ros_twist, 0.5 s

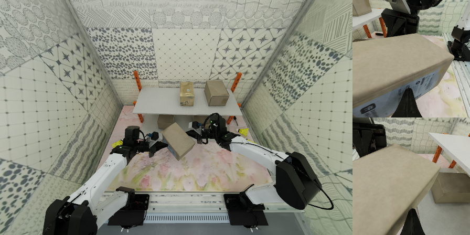R 310 -4 212, 20 93 -32, 98 -17 13, 0. L 235 113 213, 17 -94 -29, -98 -18 1, 0. Camera -36 57 783, 63 0 -77, 0 -100 0

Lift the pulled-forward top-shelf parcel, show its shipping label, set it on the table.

right_twist: {linear: {x: -0.003, y: -0.036, z: -0.130}, angular: {x: -0.10, y: -0.15, z: 0.20}}
right_gripper: {position: 0.000}
left_twist: {linear: {x: -0.020, y: -0.056, z: -0.134}, angular: {x: 0.09, y: 0.04, z: -0.07}}
left_gripper: {position: 0.000}
